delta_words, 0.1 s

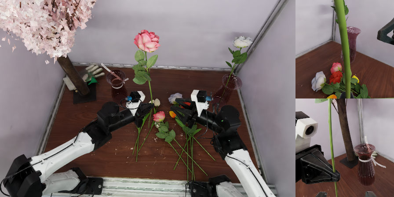R 120 606 350, -86 2 50, 50 15 85, 38. L 20 651 369, 86 10 51, 52 -11 -85, 0. Camera 959, 1 85 53, 100 -1 0

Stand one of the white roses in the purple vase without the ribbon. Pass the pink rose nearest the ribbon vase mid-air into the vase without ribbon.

R left 8 near 7 cw 1 open 1 L tipaway 0
